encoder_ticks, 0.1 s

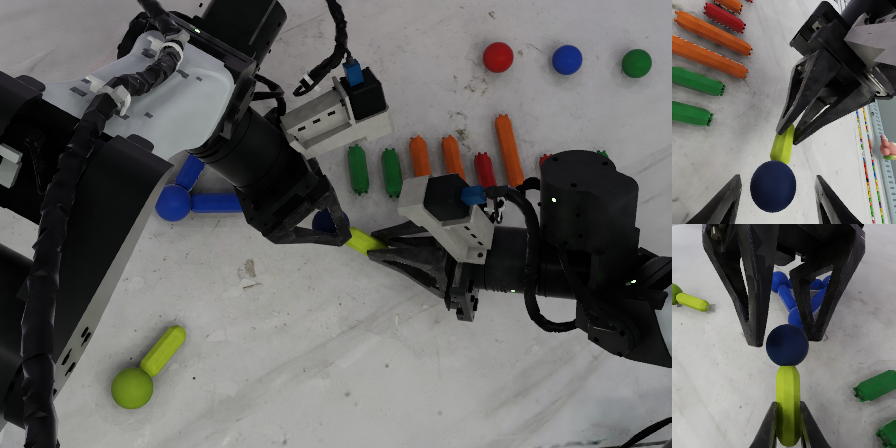R joints 28 84 20 26 -34 -24, 239 -67 48, 30 80 -52, 93 -36 -1, 16. L joints -31 112 71 -34 53 33, 262 -12 70, -29 -76 -58, -85 -7 52, 53. Camera 3 201 728, 34 -30 -89, -11 -95 27
2370,3007,2280,2343,1660,1780,16,1695,3318,2857,1657,2650,2425,53

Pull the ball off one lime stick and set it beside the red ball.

2370,3007,2280,2343,1660,1780,0,1692,3328,2857,1659,2641,2417,53
